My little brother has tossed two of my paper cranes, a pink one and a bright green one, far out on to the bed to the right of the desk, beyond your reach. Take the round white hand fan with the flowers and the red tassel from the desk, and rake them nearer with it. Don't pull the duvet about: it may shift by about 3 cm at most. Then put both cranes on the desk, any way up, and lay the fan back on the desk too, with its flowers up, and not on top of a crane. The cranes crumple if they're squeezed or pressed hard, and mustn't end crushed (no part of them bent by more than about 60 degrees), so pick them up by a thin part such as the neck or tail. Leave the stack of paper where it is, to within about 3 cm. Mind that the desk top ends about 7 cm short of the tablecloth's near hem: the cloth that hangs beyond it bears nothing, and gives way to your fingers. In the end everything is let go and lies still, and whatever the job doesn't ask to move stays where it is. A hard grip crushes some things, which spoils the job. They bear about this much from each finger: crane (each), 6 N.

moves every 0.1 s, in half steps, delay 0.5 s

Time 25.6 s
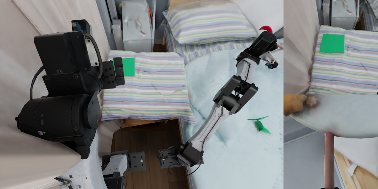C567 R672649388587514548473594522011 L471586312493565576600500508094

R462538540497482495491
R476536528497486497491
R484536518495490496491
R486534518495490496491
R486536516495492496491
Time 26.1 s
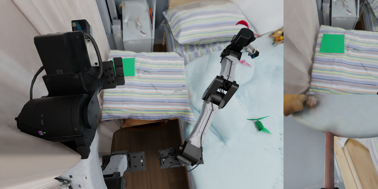C567 R655655410575509565473595519011 L471586312493565576600500508094

R486534516497492497491
R489532513496492499491
R492522510
R496502507
R497488503
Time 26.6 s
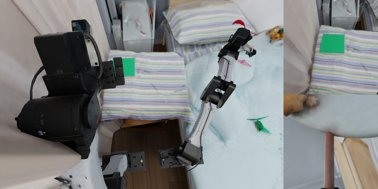C567 R652655412574508567474595518011 L471586312493565576600500508094

R499482502
R500488500
R500490500
hold
hold
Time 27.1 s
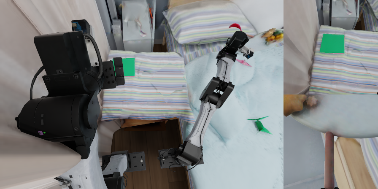C567 R651662413571510569473595514011 L471586312493565576600500508094

hold
R503518499503500503491
R504534499504500508491
R507556498507500511491
R509580497508500515491
R515612488499506521491
R517636480491512527491
R513620466477522526491
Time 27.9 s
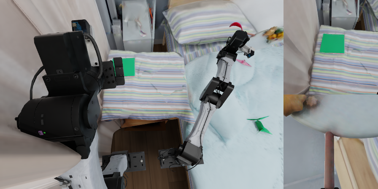C567 R651659414571508570474595516011 L471586312493565576600500508094

R510594457465530522491
R509538454468528521491
R514496452474524521491
R517486442477520524491
R516480438482516522491
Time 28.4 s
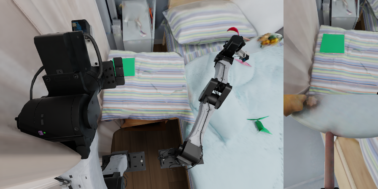C567 R651671413571512569468593517011 L471586312493565576600500508094

R514486433488514517491
R512492430493512515491
R509496427497512509491
R505494426502510507491
R500494422502508507491
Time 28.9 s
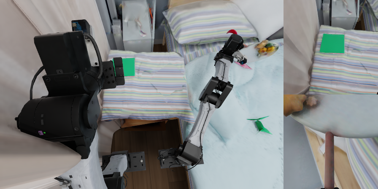C567 R651674409575526561461592509011 L471586312493565576600500508094

R497494419504506506491
R496492417504506506491
R496490417506504506491
R495484418506504506491
R495486414504504506491
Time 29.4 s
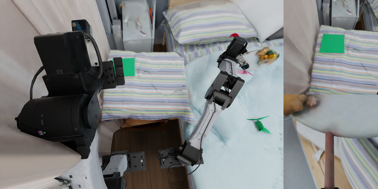C567 R651675398575534557456590504011 L471586312493565576600500508094

R495486414504506506491
R493488413504504506491
R492488409504504508491
R490490404504504508491
R491490400503504509491
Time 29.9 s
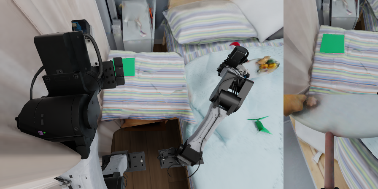C567 R648677383574536556454589504011 L471586312493565576600500508094

R489494399503504509491
R488496401503504511491
R486498401503504511491
R488500414503506511491
R488502427501506511491
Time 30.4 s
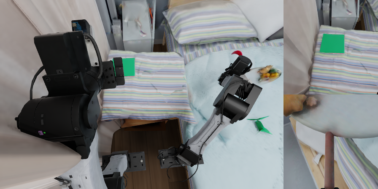C567 R646676367573538556452587505011 L471586312493565576600500508094

R490502453501506509491
R491502470502504507491
R494500479503504505491
R496500482503504505491
R496500482501504504491
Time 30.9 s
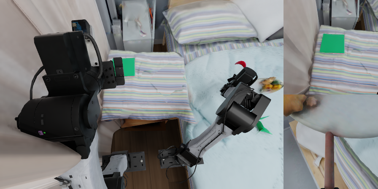C567 R644675351573540556448585506011 L471586312493565576600500508094

R496500482501504504491
R497500484501504504491
R497500489
R498502493
R499502496
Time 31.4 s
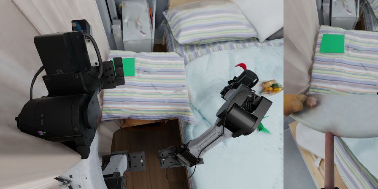C567 R644675348572541555447585506011 L471586312493565576600500508094

R499504497
hold
hold
hold
R500500506494500504491
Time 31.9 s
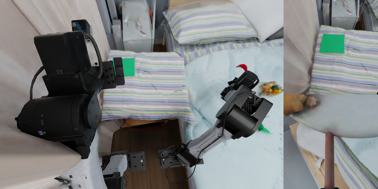C567 R643675346573542555446584507011 L471586312493565576600500508094

R499498515489502509491
R493490515479502518491
R486484510471502524491
R484412524477492507491
R483346539487482487491
R457328553482462465491
R431338563475444449491
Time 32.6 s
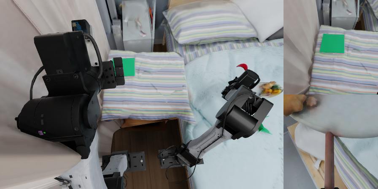C567 R644675346572545553444583505011 L471586312493565576600500508094

R402398562461432445491
R390450560451428444491
R388484552447428443491
R386500540446428440491
R384502533449426437491
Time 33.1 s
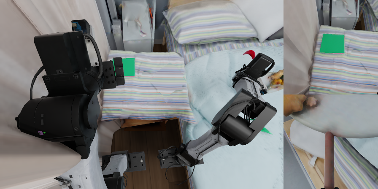C567 R641653352569548554446584493011 L471586312493565576600500508094

R384494531453426432491
R383490529460424430491
R380490526462424429491
R373498521464424429491
R368502518468424431491
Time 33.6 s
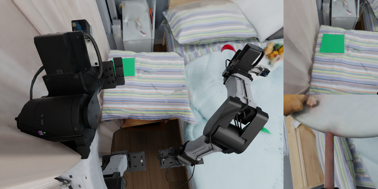C567 R619645360556547569485587453011 L471586312493565576600500508094

R358512510470424431491
R352520502472424432491
R349528492474426437491
R349534484479430443491
R355542473481438449491
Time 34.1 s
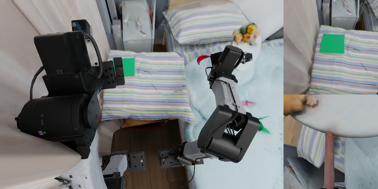C567 R595648363539550578540567437011 L471586312493565576600500508094

R360548464483444456491
R368550454486450460491
R372552447487452462491
R383544447494454466491
R388536450501456473491
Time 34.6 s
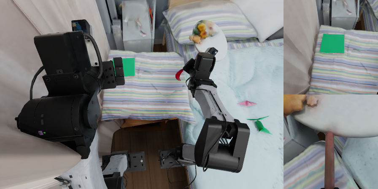C567 R564656359517556581584534458011 L471586312493565576600500508094

R413528469506466481491
R430522489513474487491
R458530507513484494491
R474548515508492496491
R487562513501496496491
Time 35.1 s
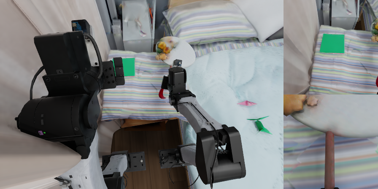C567 R535670346501566575599510490011 L471586312493565576600500508094

R491560510499498497491
R491542514
R489526520508498501491
R491528514504498499491
R494532504501498498491
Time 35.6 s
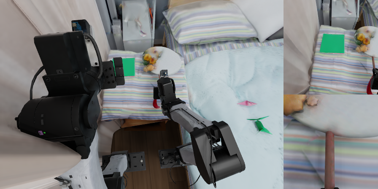C567 R526681339495568573600504504011 L471586312493565576600500508094

R494524504
R494514506
R493506508
R491506508
R493506508
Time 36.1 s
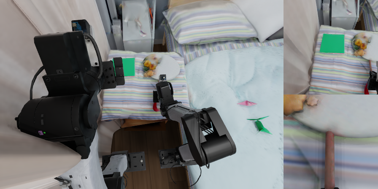C567 R526691338496572570600502504011 L471586312493565576600500508094

R494506506
R495504503
R496502501
hold
R498502499500498500525
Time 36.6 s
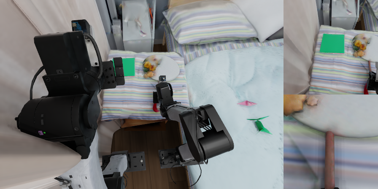C567 R526693338496572569600502504011 L471586312493565576600500508094

R498502499498498499525
R498502499498498499519
hold
hold
hold
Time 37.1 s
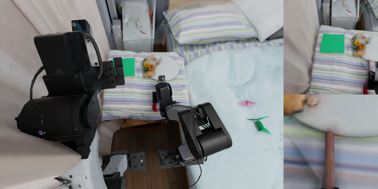C567 R525693339496571570600501504013 L471586312493565576600500508094

hold
hold
hold
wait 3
R504496487492500497500
R509494472485500495500
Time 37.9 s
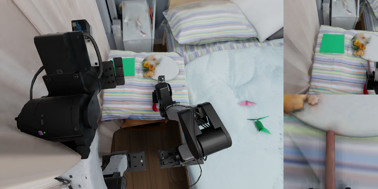C567 R525694338496571570600501505034 L471586312493565576600500508094

R516482446472500491500
R520470427461498489500
R521414463478498495500
R521374501497498501500
R561362539513510504500
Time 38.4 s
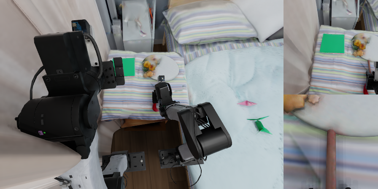C567 R525694338496573569600501505034 L471586312493565576600500508094

R604368562522524505500
R644426548512536502500
R656470530503540499500
R661502511496540499500
R661512505494540500500
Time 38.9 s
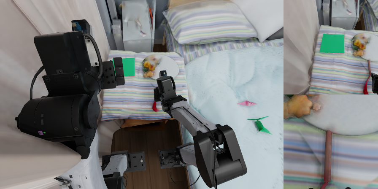C567 R527677336496577564600500506034 L471586312493565576600500508094

R663512492496540501500
R662504486500540500500
R660502475500540500500
R658502468502540501500
R655502456503540499500
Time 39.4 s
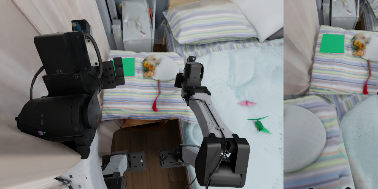C567 R558665344515572567597501478034 L471586312493565576600500508094

R654502448503538499500
R649502438503538499500
R647500431503538497500
R640500420503538497500
R637502410503536497500
